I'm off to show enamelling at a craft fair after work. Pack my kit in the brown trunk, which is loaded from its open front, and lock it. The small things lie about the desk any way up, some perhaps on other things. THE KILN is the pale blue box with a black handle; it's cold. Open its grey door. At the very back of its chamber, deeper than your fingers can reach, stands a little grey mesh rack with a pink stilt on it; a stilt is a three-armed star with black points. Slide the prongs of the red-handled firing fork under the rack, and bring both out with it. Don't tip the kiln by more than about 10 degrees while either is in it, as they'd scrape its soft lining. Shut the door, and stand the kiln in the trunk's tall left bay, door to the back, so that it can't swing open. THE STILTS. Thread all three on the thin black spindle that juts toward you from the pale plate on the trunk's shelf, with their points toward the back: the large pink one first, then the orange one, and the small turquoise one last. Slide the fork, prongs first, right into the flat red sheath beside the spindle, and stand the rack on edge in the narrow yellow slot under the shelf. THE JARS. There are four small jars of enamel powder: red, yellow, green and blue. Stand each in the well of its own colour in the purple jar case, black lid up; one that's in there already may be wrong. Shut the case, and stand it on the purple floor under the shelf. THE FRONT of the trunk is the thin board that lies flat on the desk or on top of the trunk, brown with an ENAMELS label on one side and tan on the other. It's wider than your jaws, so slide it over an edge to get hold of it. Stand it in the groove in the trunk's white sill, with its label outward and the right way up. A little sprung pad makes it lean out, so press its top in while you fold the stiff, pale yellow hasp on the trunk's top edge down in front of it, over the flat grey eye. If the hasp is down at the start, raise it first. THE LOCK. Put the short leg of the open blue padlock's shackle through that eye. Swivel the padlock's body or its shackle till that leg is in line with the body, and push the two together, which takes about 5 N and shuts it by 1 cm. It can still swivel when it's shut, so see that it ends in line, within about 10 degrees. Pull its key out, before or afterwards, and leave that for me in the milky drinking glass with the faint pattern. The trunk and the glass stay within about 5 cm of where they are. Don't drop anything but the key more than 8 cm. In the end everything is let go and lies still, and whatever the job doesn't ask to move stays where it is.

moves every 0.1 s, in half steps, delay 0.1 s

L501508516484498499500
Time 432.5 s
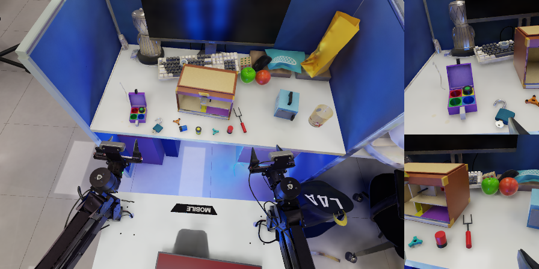C561 R561685342483503598598506517088 L429684349506504600599509494088

L500514534466496498500
L502522574450494495488
L506532606437494491488
L509540622435494492481
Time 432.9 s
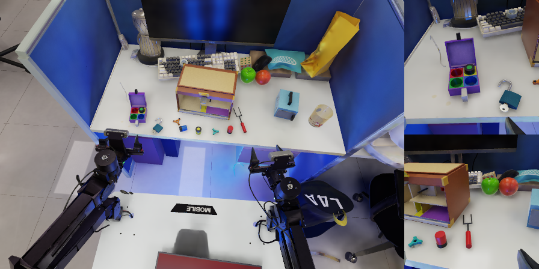C561 R561685342483503598598506517088 L429691362500539592600509496077

L509542624435494492487
L507552620433494492481
L504556616432494494487
L504556610426492494482
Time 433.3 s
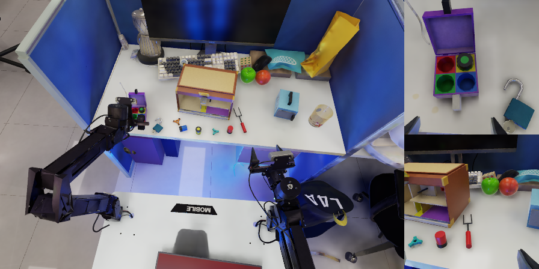C561 R561685342483503598598506517088 L430699388499574567600504497053

L503556600422492494488
L501544558434492496494
L499530516448494497500
L500510494470498498500
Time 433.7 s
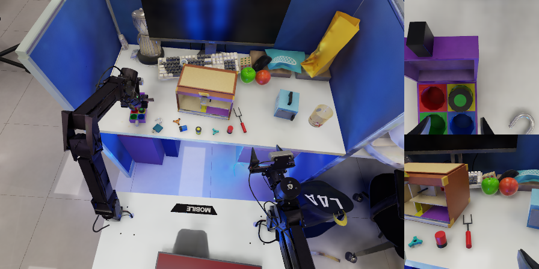C561 R561685342483503598598506517088 L430707405498595532600502501042

L499504488486498499500
L499500490
L500498496
L500498496
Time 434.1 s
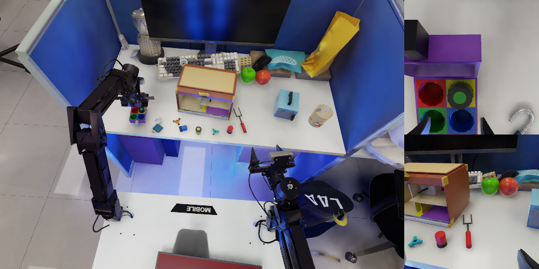C561 R561685342483503598598506517088 L430708404498596527600501501042

L500498496
hold
hold
hold
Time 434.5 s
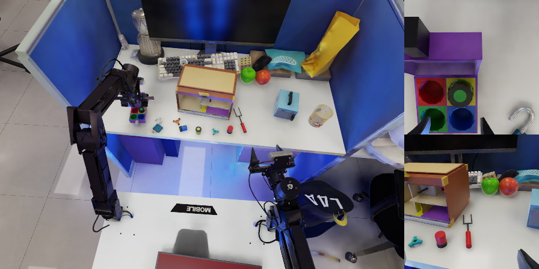C561 R561685342483503598598506517088 L430707403498596527600501502042

L500522506
L503542510
L503556514
L501554516
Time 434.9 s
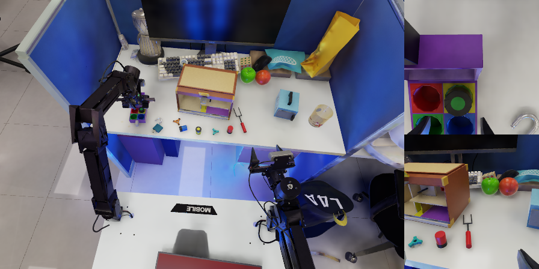C561 R561685342483503598598506517088 L431714404498597526600501502042

L501534514
L500518508
L498506504
L498504502
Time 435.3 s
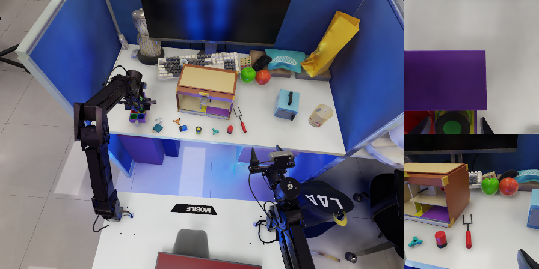C561 R561685342483503598598506517088 L431718406498596526600501502042

L498504502500500500492
L500504500500502500492
hold
hold
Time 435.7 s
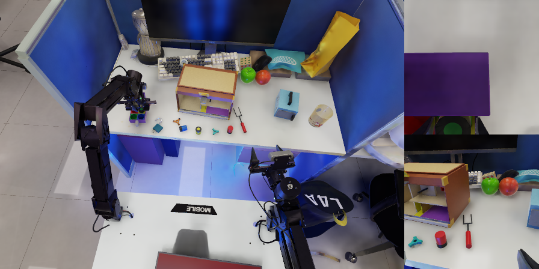C561 R561685342483503598598506517088 L431719406498597526600501502035

hold
hold
L500500500500500500481
L500498500500500500481
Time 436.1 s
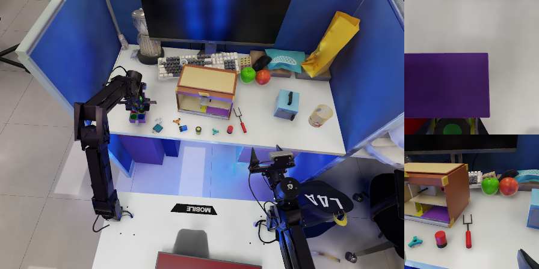C561 R561685342483503598598506517088 L431719406498596526600501502026

L500498500500500500490
L500500500500500500490
L500498500500500500490
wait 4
L500480500
L500460500
L483442483
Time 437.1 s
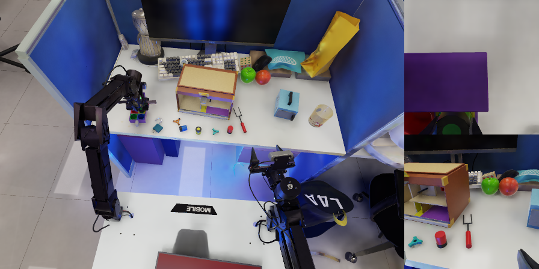C561 R561685342483503598598506517088 L431716406498597526600501502026

L466432464
L453454452
L451482451
L472508469
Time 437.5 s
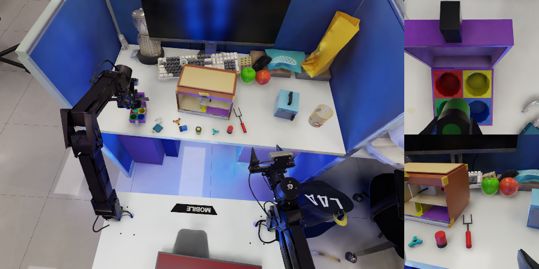C561 R561685342483503598598506517088 L423707398498597526600501503026

L492516492
L502520504
L502520504
L502516504
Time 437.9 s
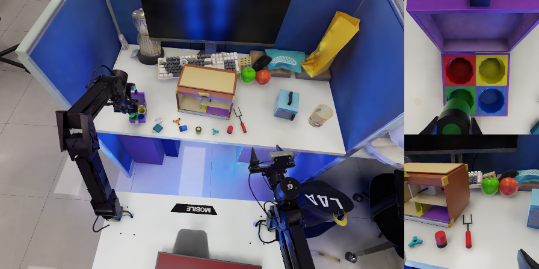C561 R561685342483503598598506517088 L421710397498597526600501502026

L502516504
L502510504
L500508502
L500506500
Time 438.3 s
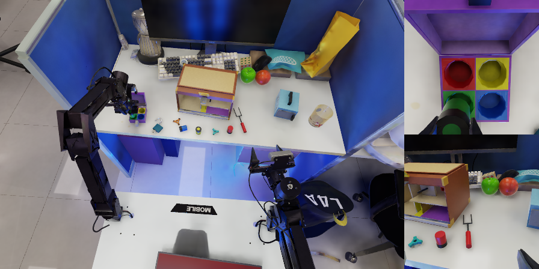C561 R561685342483503598598506517088 L422711397499596526600501502026

L502506500
L502504502
hold
hold
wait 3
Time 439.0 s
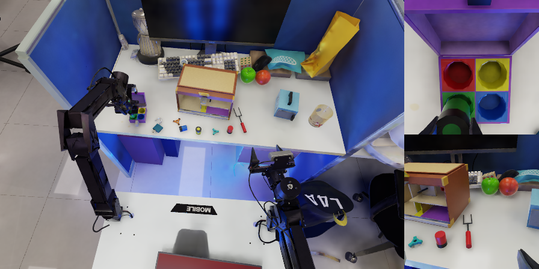C561 R561685342483503598598506517088 L422712397499596526600501502026

hold
L500502498
L502504496502498500490
hold
L500496500
L498494502
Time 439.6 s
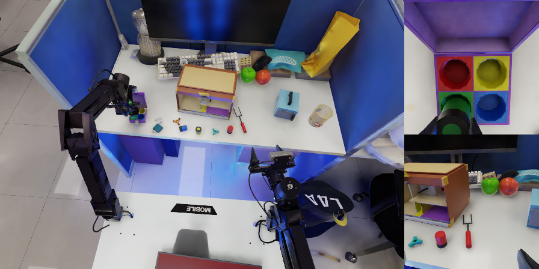C561 R561685342483503598598506517088 L422713397499596526600501502026

L498498500
L498504500
L498508500
L498512502
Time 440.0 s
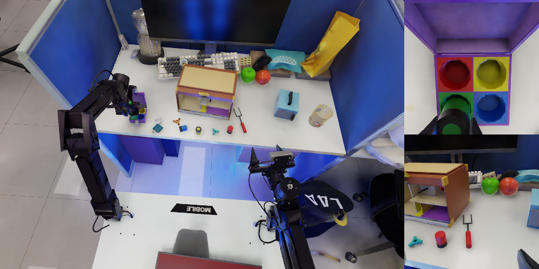C561 R561685342483503598598506517088 L422714397499596527600501502027

L498514502
L498512500
L498516500
L498518500
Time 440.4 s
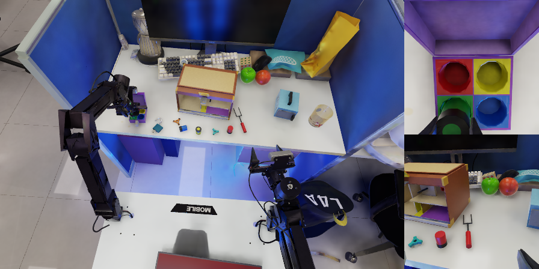C561 R561685342483503598598506517088 L422715397499596528600501502027

L498518500
L498518500
L498520500
L498514500498500502514
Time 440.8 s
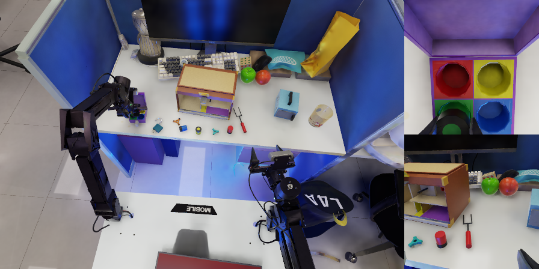C561 R561685342483503598598506517088 L422718397499596528600501502027

L498508500498500502505
L498504500
L500504500
L500504500
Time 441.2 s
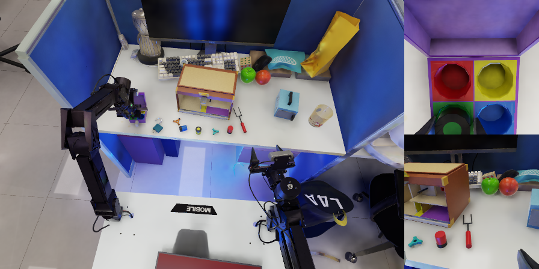C561 R561685342483503598598506517088 L422718397498596527600501502032

hold
hold
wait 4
L500480492
L499462488
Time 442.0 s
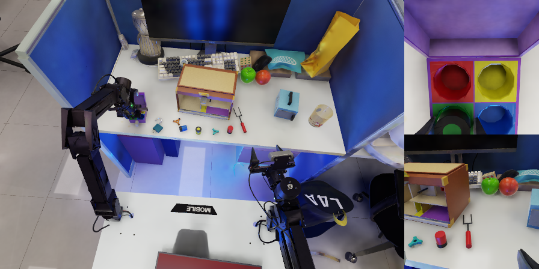C561 R561685342483503598598506517088 L422718397498596526600502502032

L521448481514520491500
L545444480527542482500
L579464478535562474500
L599482479541570472500
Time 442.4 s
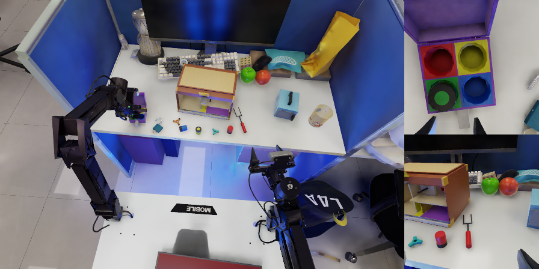C561 R561685342483503598598506517088 L429710392513592536598494482032

L613494474543574472505
L617496476546574469505
L617498476546572469505
L617502474546572469500
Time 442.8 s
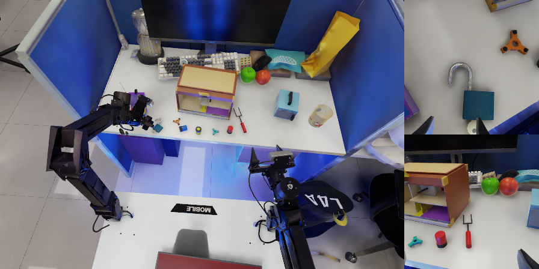C561 R561685342483503598598506517088 L449713385547577543578486439037

L611506474548574469500
L605514472546574469500
L573514478539558474500
L545508486531544478500
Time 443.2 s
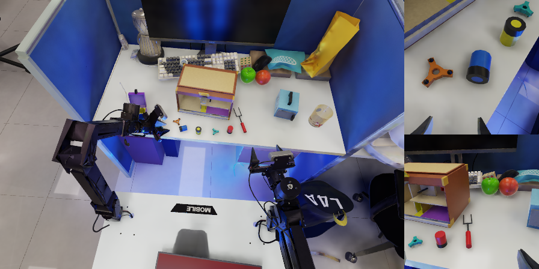C561 R561685342483503598598506517088 L468717380576557532543494410038

L520500495519524487500
L510494497510512493500
L506490500506506496500
L504492498504504496500
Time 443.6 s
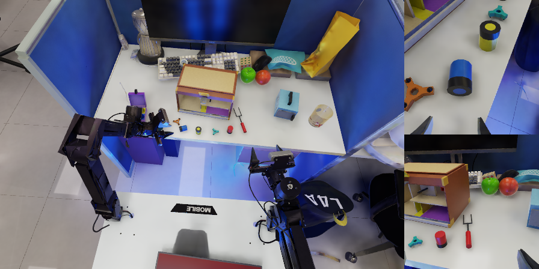C561 R561685342483503598598506517088 L470718380581552529535499406038

L504494496502504496500
L504494496502504496500
L502496498
hold
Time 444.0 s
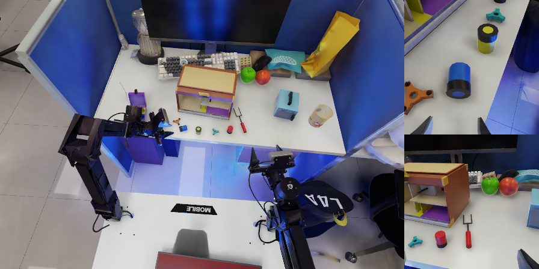C561 R561685342483503598598506517088 L470717379582550528533500406038

hold
hold
hold
L518512507
L539522514
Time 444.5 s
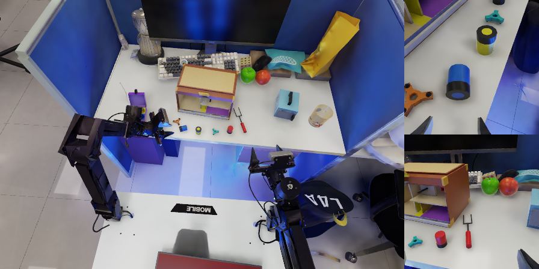C561 R561685342483503598598506517088 L471718380582550528532500405038

L549526519
L545522526
L527514521
L515508513
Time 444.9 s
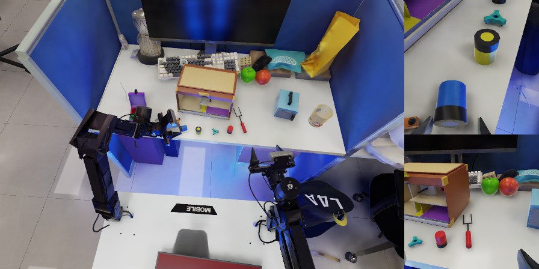C561 R561685342483503598598506517088 L480723382583550527531499405038

L505502510
L500500508
L498500508502496502496
L498500506
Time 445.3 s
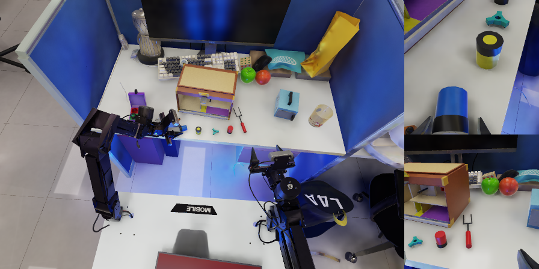C561 R561685342483503598598506517088 L480723383583549527532500405037

L498500504
L500502502
hold
hold
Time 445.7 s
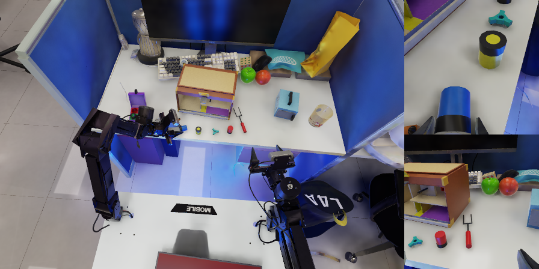C561 R561685342483503598598506517088 L480723383582550529533500406035

L500500502500500500481
L500498502500500500481
L500498500500500500490
L500500500500500500490
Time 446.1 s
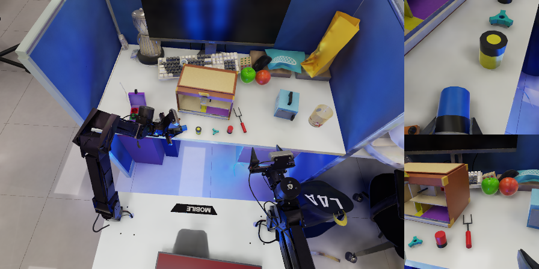C561 R561685342483503598598506517088 L480723383582550529533500406027

L500498502500500500490
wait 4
L500480500
L500458500
L476456507500508532490
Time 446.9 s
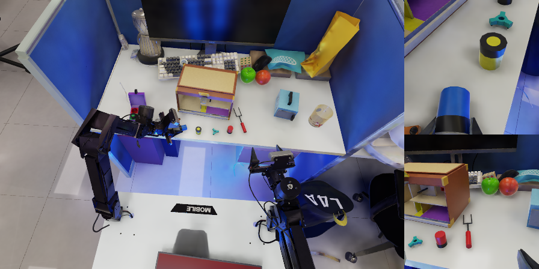C561 R561685342483503598598506517088 L480720383582550529533501406027

L451472511497516562490
L420488506493522583490
L402500501489524587490
L388500502489526589490
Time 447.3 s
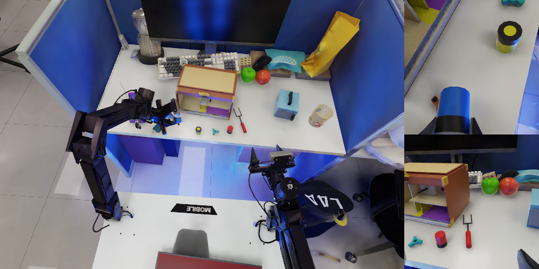C561 R561685342483503598598506517088 L469712389555580522520513403027

L382498504489526589490
L380494507489526589490
L382488508489526589490
L386486508489524589490
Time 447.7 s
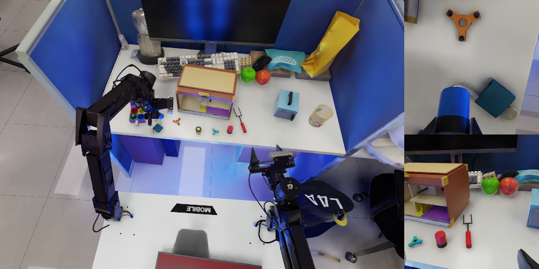C561 R561685342483503598598506517088 L448709394506599514498515401027

L392484510491524587490
L412490507490522581490
L430494504492520575490
L460508498493514546490
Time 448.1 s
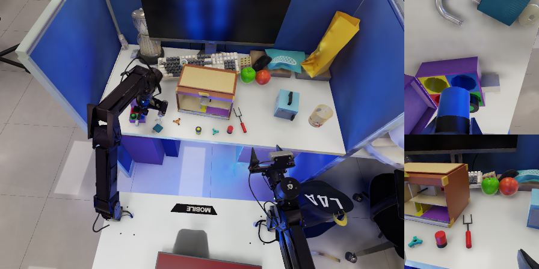C561 R561685342483503598598506517088 L433707397460590513479505402027

L480516497495506520490
L490522497496502506490
L492526498
L492522498
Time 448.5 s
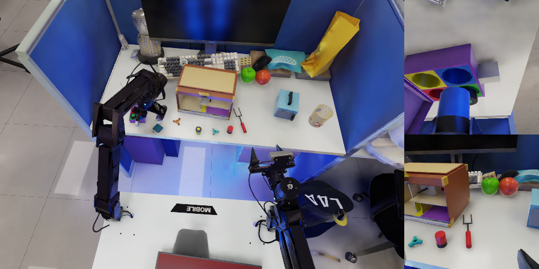C561 R561685342483503598598506517088 L431710397454588513476502403027

L494518498
L492510496
L492506496
L492502496
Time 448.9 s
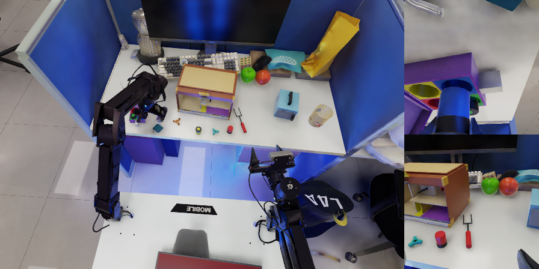C561 R561685342483503598598506517088 L431712397454588513476502403026

L494502496
L492502496
L492502496
L494502496
L496502496
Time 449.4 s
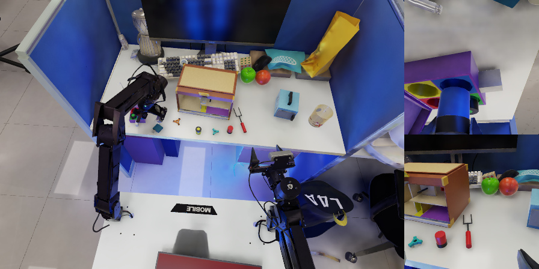C561 R561685342483503598598506517088 L431712397453587513476502403026

L498502496
hold
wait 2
L502502502502500498490
L504502504504500494490
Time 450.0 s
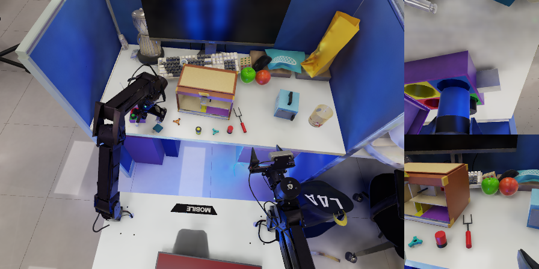C561 R561685342483503598598506517088 L430712396452587512476501403026

L504500506504500494490
L506496506
L504496504
L504500504
